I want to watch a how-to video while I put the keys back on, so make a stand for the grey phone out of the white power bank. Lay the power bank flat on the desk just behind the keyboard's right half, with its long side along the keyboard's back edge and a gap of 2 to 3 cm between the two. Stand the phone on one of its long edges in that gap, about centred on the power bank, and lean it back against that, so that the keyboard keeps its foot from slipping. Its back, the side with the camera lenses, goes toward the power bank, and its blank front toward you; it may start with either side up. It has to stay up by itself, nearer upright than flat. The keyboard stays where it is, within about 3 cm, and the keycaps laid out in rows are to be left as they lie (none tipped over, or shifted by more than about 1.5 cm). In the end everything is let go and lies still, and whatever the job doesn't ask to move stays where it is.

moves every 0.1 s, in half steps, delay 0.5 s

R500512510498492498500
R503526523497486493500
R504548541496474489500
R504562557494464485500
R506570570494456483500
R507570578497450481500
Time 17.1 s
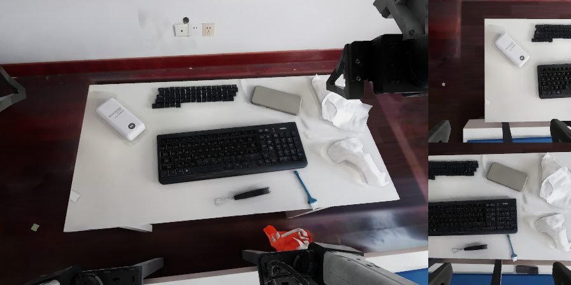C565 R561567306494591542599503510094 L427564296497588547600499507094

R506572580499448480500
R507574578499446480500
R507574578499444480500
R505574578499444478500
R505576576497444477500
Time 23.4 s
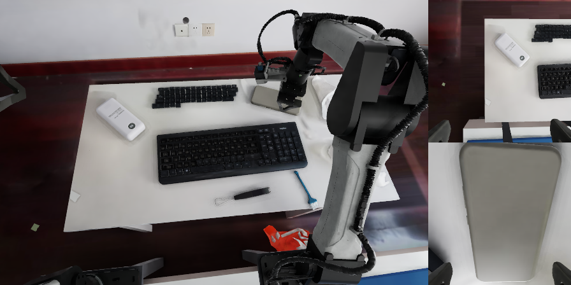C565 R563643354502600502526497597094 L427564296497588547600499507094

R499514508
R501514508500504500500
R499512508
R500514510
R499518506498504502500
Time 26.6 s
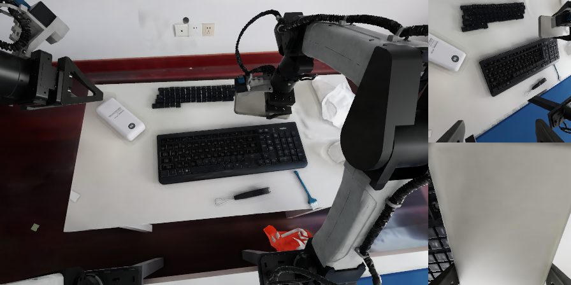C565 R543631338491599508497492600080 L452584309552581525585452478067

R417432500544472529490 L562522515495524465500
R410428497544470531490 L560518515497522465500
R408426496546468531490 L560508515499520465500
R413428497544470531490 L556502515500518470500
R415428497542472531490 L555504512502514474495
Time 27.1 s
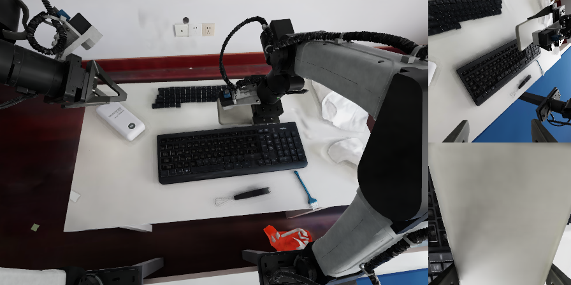C565 R531628332482597517483479596080 L460589313566573516574439471057

R424428505540476530490 L551500510503510480495
R430430508538478530490 L547498507505506482500
R442432511534482527490 L538502502500504486500
R448432512533484525490 L531506497496502487500
R452432513533486525490 L525504496494500487500
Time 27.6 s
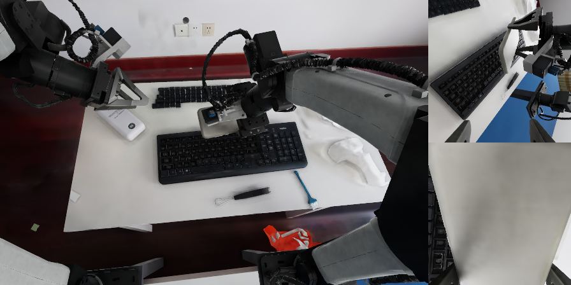C565 R517625324469592525467465588080 L470597316578563503560428466053

R452434511531486525490 L525504494492500489500
R454434509529488525490 L526502492492500489500
R456434512529488525490 L524502491492500489500
R458434512529488525490 L520502491492500489500
R458434512529488525490 L518498490492500489500
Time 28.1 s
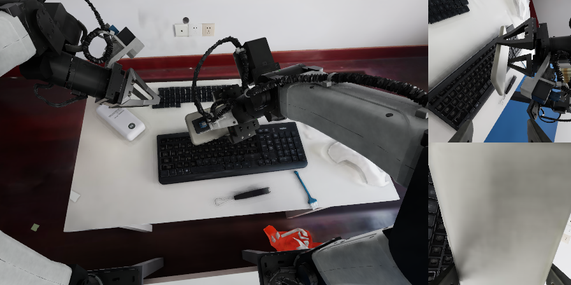C565 R510623322462588528461457581080 L474598317579561503557428461051

R460434512527490524490 L516496490492500489500
R463434515527492524490 L516496488492500489500
R467434517525492524490 L516496488492500489500
R471436518525494524490 L516496488492500489500
R471436518523494522490 L516496488492500489500
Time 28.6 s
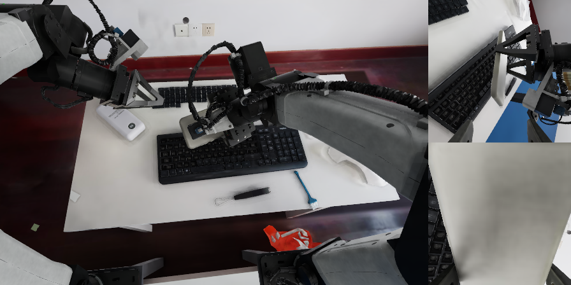C565 R507623320459586529458453578080 L476599318579561504557428461051

R473438518523494522490 L516494488492500489500
R473438518523494522490 L516494488491500491500
R473436518523494522490 L516494488491500491500
R473436518523494522490 L516494488491502491500
R473436518523494522490 L516494488493502491500
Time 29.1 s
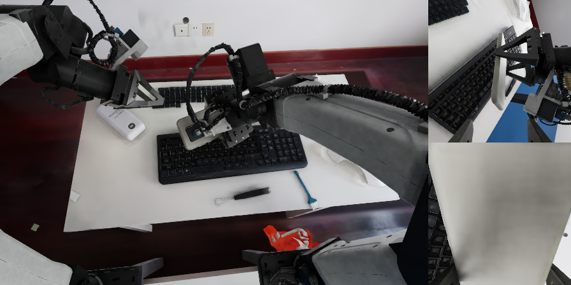C565 R506622320458585530458452577080 L476599318580560504557428461051

R473436518523494522490 L516494488493502491500
R473436518523496522490 L514494490493500491500
R475442519521496519490 L514494488493500491500
R479458517516498515490 L514494488493500491500
R484474514512498512490 L514494488493502491500
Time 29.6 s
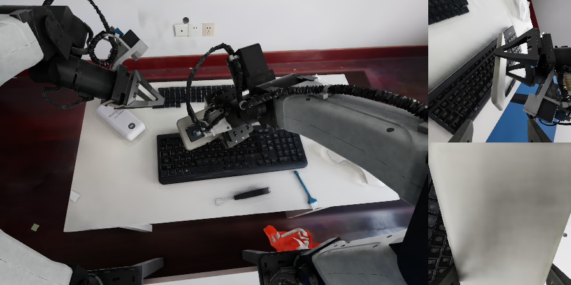C565 R506622320458585530457452577080 L476599318580560504557427462051

R486478512511498510490 L514492488493502491500
R486478512511498510490 L514492488493502491500
R488478514511500510490 L514492490493502491500
R488478514511500510490 L514492490494502489500
R488478514511500510490 L514492490494502489500
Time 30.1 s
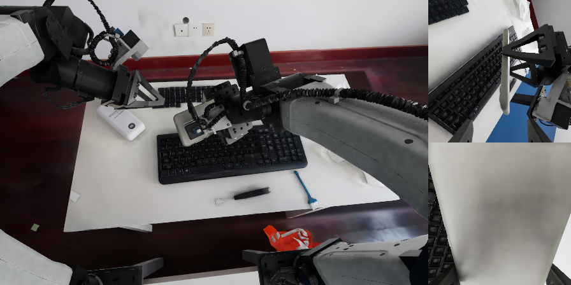C565 R504617321452581534459446573080 L476600318580560504557427462051

R488478512511500510490 L514492490494502489500
R488478512511500508490 L514492490493502491500
R490478513509500507490 L514492490493502491500
R490478513509500507490 L513492492493502491500
R490478513509500507490 L513492492493502491500
R490478511509500507490 L514492490493502491500
R490478511509500507490 L528502490492502487500
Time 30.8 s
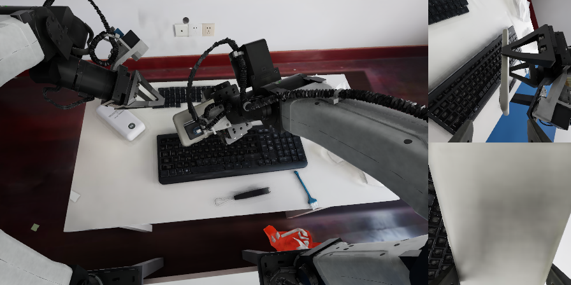C565 R504617321451581534459445573080 L476600318580560504557427462051

R490478511509500507490 L540514488488504484500
R492478511509500507490 L557526484487506482500
R492478511509500507490 L563534485485506482500
R493482509507500505490 L556532488485504482500
R495486507505500505490 L550526493488500484500
R495488507 L541518496490498486500
R495488507 L539512496492498489500
R495488507 L531504497494500489500
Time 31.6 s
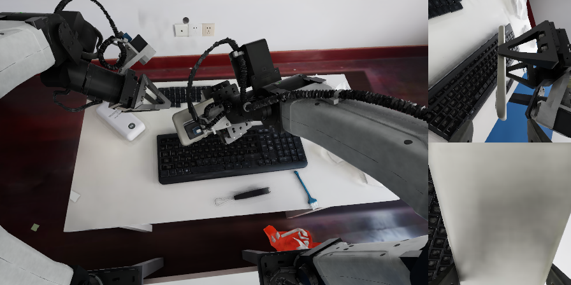C565 R503616321450579535460443572080 L482603316581558500554425462051

R495488507 L527504494494500489494
R497488508 L526504492492500489494
R497488508 L528508490491500491500
R497490506 L526504490491502491500
R497490506 L524504489491502491500
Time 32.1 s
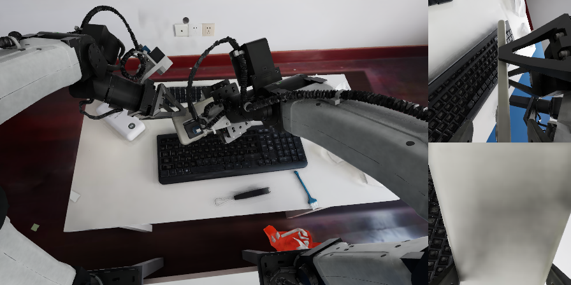C565 R503616321450579535460443571080 L487607316583556498552423463051

R499492504 L522504489491500491500
R499492504 L520504489491500491500
R499492504 L518504487491502491500
R499492504 L514498490493502491500
R499492504 L514498490493502491500
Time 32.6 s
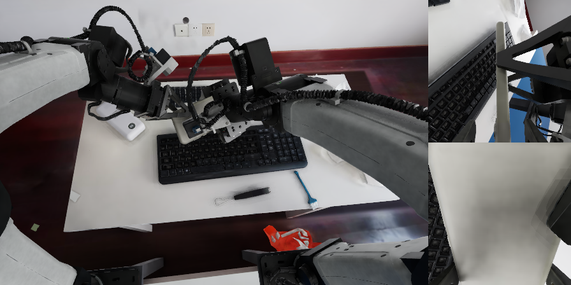C565 R503616322449578536460442571080 L490609317583556499551423463046

R499494504 L514498488491502491500
R499496504 L512498488491502491500
L512498488491502491500
L512498488491502491500
L512498488491502491500
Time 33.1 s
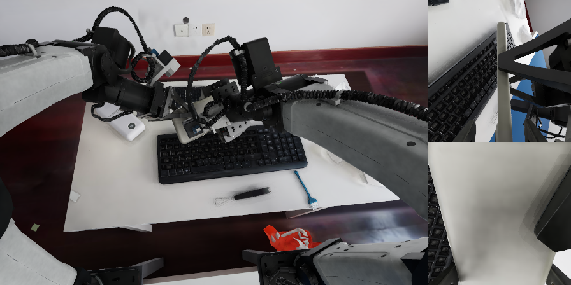C565 R502615322449578536460441571080 L491609317583556499551422463046

L512498488491502491500
L512498488491502491500
L512500488493502493500
L510502489493502495500
L505504493
L503504496
L501504496
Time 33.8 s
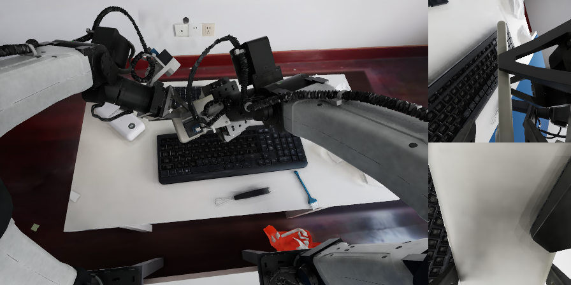C565 R502615322449578537460441570080 L492609317584554499550421464046

L501502496
L501504496
L500504498
L500504498
L500504498
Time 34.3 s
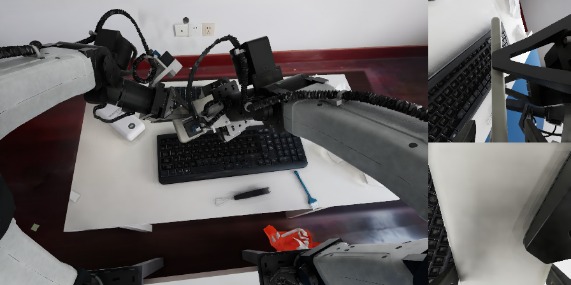C565 R502615322449578537461441570080 L493609316585552497548419465046

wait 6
L498498500503498509484
L497496504508498515484
L495496503508498515462
L493494503508498513469
L491490505508498511489
L491488507507496509489
L491488507507496509489
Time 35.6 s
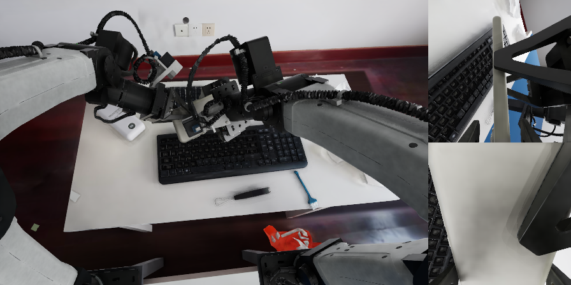C565 R502615322449578537461441570080 L493610316585553496549419466031

L491488507507496509490
L491488507507496509490
L491488507507496509490
L491488507507496509490
L491488507507496509490
L491488507507496507490
L491490507503496505490
L493490505
L495492503
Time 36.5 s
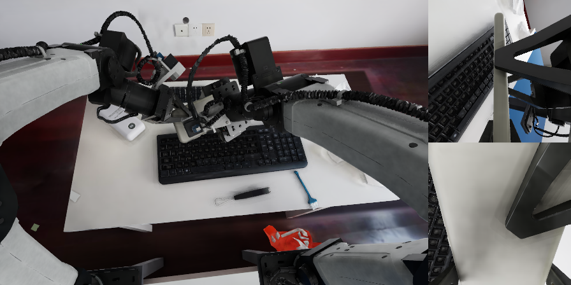C565 R503615322449578537461441571080 L494610315583555496550421465011

L497492504
L497492506
L497492506
L497492506
L497492506
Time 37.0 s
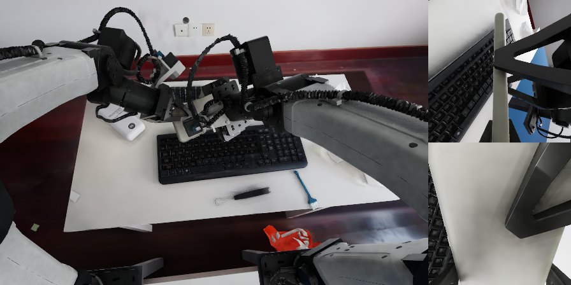C565 R502614322448577537461440570080 L493610315582558498553423464011

L497492506
L497492506
L497492506
L497492506
L497492504
L497492504
L497492504
L497492504
L497492504
L499492504
L497492504
L499492504
L499492504
L499494504
R502502498500500498516 L499494504
R502500498500500498516 L499494504
R502502498500502498514 L499492504
R505504497 L504486503505502495490
R505508495 L506482501505504491490
R505508493 L508482501505504491490
R514496486 L508482499505504491490
R523482479 L508482501505504491490
R532470472 L490470499505504491490
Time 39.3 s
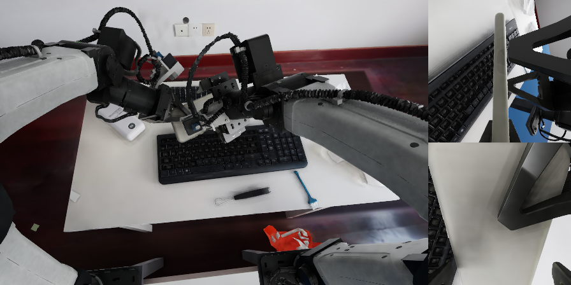C565 R502613323448576538461439569094 L492611316579561499557425466011

R538464465492500497500 L472456498505504491490
R542472462490500497500 L447446488509502497490
R540482460486500496500 L432440480512500502490
R531492454484498496500 L436444470512502504490
R514494458480504499500 L440454455511500510490
R500494462477510503500 L440470444510498516490
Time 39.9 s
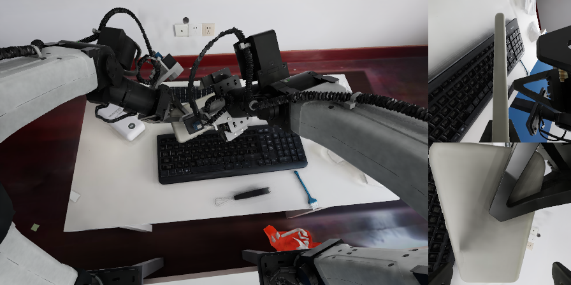C565 R504607322447574541462436567094 L491611315579562498558425468011

R493494465475514504500 L442480439509496520490
R473510476471524508500 L437490432505494521490
R454524485466530509500 L435496432502494525490
R447536492467534507500 L437502436501494522490
R445548504465538507500 L435502434502494525490
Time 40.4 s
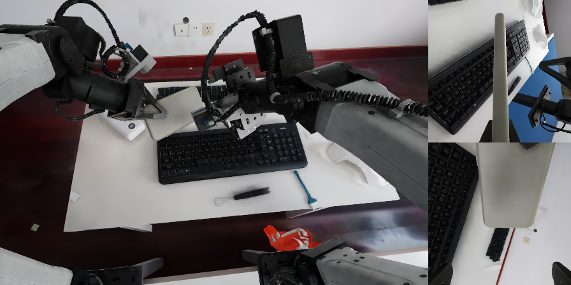C565 R508600320448574542463436567094 L476603312573568507566432469011

R445554514467542507500 L433502433502494525490
R447546518471542508500 L437502434502494525490
R444542520472542510500 L435502436500494526490
R442540522472542510500 L435504434500494526490
R442542522472542510500 L437508436500496526490
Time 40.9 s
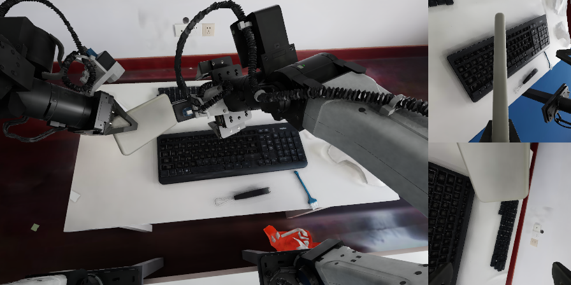C565 R499599319447575540473441576094 L464600303560578515579444474011

R440544521473542508500 L435508434500496528490
R440546519473542508500 L435508434498496528490
R445546518473542508500 L436508438498496526490
R440550519473544508500 L438508440498496526490
R434552520470546510500 L440508440498498526490
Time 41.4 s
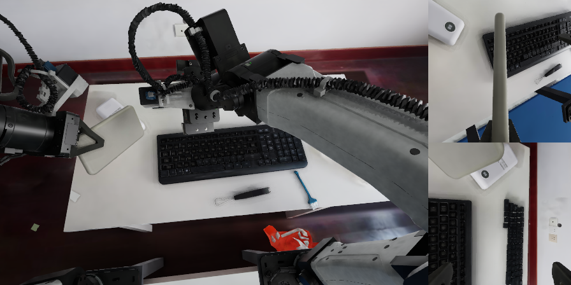C565 R484604322450577539493452587094 L448597291541588524591462483011

R445550516473540506500 L454510453497502522490
R445554516473542506500 L460510458497504520490
R445556516471544506500 L465512462496504516490
R454558511471540504500 L470512469496504514490
R452566507467540503500 L478512474496506512490
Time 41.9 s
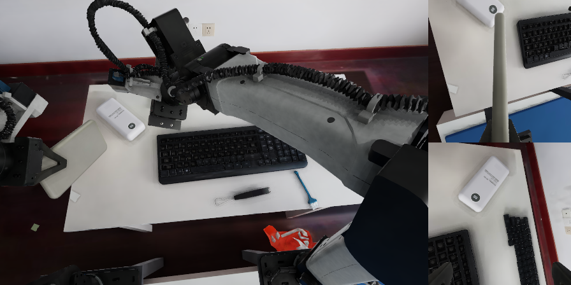C565 R472606326451578539512462592094 L436596281524593529597478492011

R453574505465542501500 L485512480497508508490
R459570506468538499500 L488514484497506506490
R457574504466540499500 L494514489497508504490
R455578503464542499500 L499514494498508502490
R463574503468538497500 L499512496498508502490
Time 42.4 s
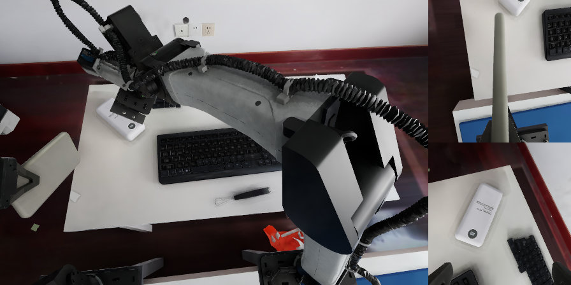C565 R455609331450577540534475591094 L428595274510595529599490498011

R472590498469534493500 L499512496498508500490
R485602492469532491500 L501512496498508500490
R486602496473530490500 L501512496498508500490
R499606492477524489500 L500512498498508500490
R510600489482518487500 L502512498498508500490
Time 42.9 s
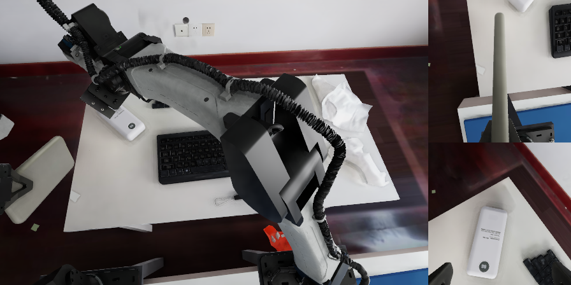C565 R440611336450577540552490585094 L426595272508595529600492499011

R518590489486512486500 L502512498498508500490
R518586490488510486500 L502512498498508500490
R518592490488510486500 L502512498498508500490
R518592490488508486500 L502512498498508500490
R518596490488508486500 L500510498498506500490
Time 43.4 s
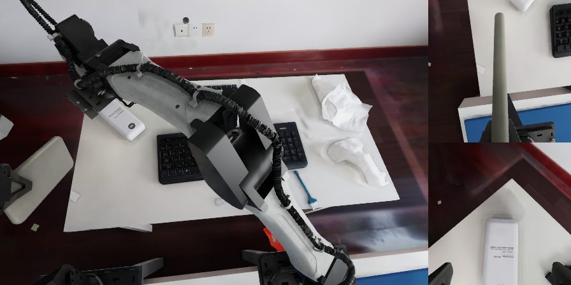C565 R434619336453580538562499579094 L426595272508595529600493499011

R518596490490508486500 L500506500
R518598490490508486500 L500504502
R518594490490508486500
R518586490490508486500
R518580490490508486500
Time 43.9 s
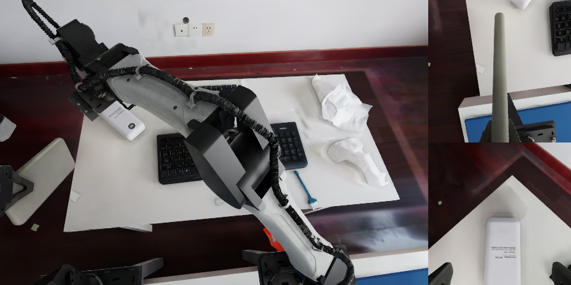C565 R434620336453580538562500578094 L426596271508596528600492497011

R520578489490508486500
R520578489490508486500
R520580489490508486500
R520578489490508486500
R520578489490506486500
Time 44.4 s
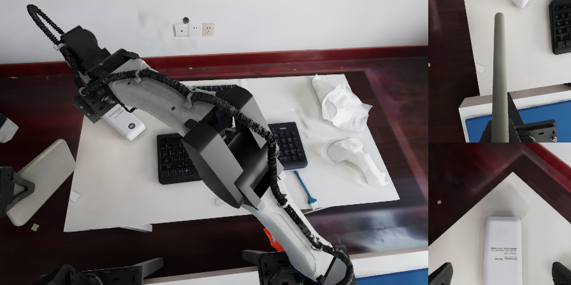C565 R434623336453580538563500578094 L427596271508596528600492496011

R520576489490506486500
R520576489490506486500
R520576489490506486500
R520576489490506486500
R520576489490506486500
R518568490492506487500
R513548494493506491500
R505518497499504496500
hold
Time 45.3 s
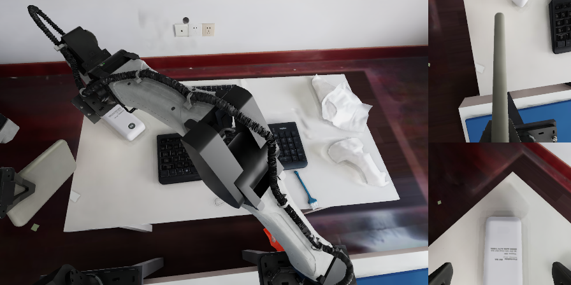C565 R434624336453580538563500578094 L427597271509596527600492496011

R500496498
R500496498
R500496498
R498494498
R500494498
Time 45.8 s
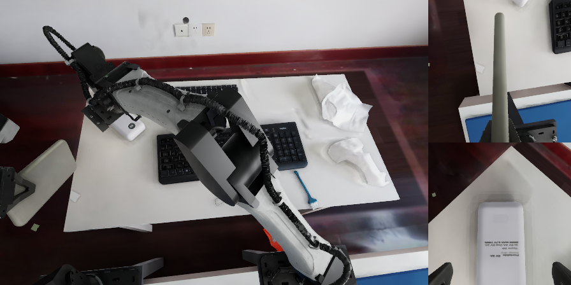C565 R437633335459584536565499576094 L426597271509596527600492496011

R498494498
R498494498
R498494498
R498494498
R500500498
R500506498
R500512498
R500512498
R498512500
R498514500
R498514500
R498520498
R500520498
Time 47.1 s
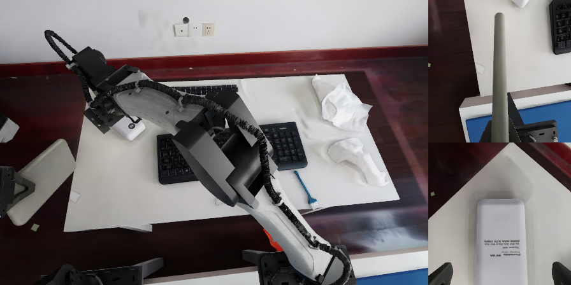C565 R437635335460584536565499576094 L426597271508596527600492496011

R498522500
R498522500
R500524500
R502528498
R500530498
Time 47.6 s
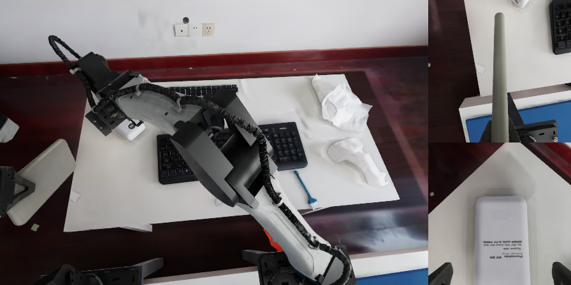C565 R437638334459584536565499576094 L426597271508596527600492496011

R500528500
R500526500
R500526498
R500526498
R500526498
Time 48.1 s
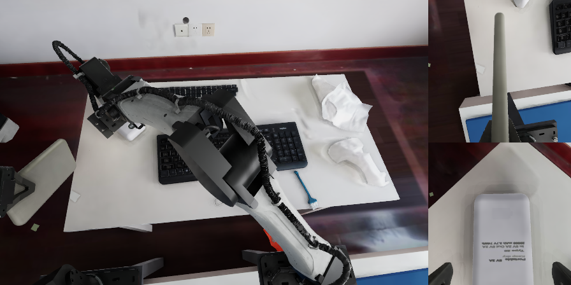C565 R437641334459584536565499576094 L426597271508596527600492496011

R500528498
R500528500
R502528500
R502526498
R502528498
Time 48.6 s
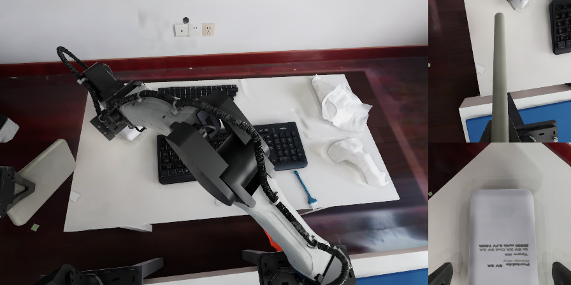C565 R437644334459584536565499576094 L426597271508596527600492496011

R500526500
R500528500
R502526498
R505532497
R507538495
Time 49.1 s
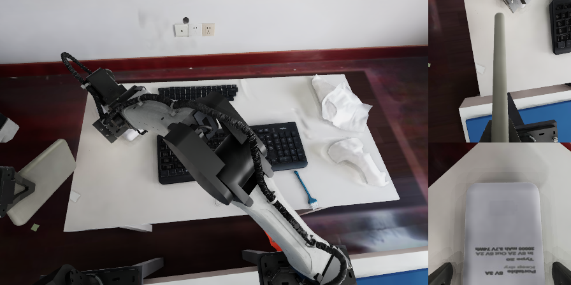C565 R437648334459584536565499576094 L426597271508596527600492496011

R507544495497498495500
R509548493495498493500
R514548490493498493500
R516548488493498491500
R516548486491498491500
